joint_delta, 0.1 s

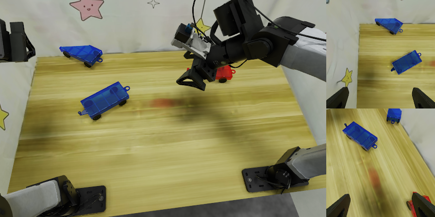R joints 33 87 73 -38 -21 -28, 301 -40 196, 28 61 -74, 92 -38 4, 92. L joints 12 76 99 -83 7 10, 274 348 315, 50 -2 -86, 0 -100 2, 92. Camera -38 87 631, 44 -11 -89, -12 -99 6

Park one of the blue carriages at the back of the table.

R527560536539435444500
